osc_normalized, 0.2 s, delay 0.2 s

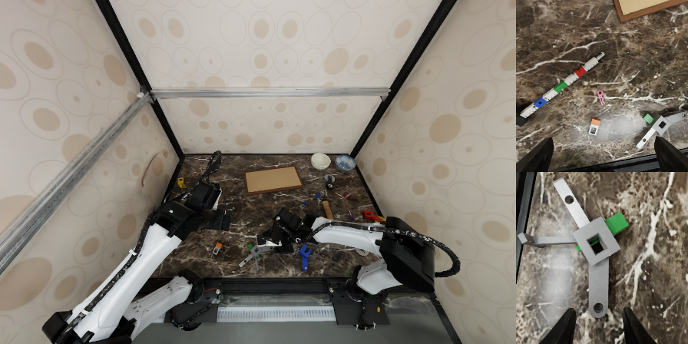R 154 0 48, -6 47 -88, 99 14 1, 42. L 211 217 209, 42 -10 -90, -17 -99 3, 95. Camera -55 64 799, 63 -1 -77, -1 -100 0

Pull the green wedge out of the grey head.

[0.001, 0.000, -0.004, 0.003, -0.005, 0.006, 0.12, 0.000, 0.000, 0.000, 0.000, 0.000, 0.000, -1.00]
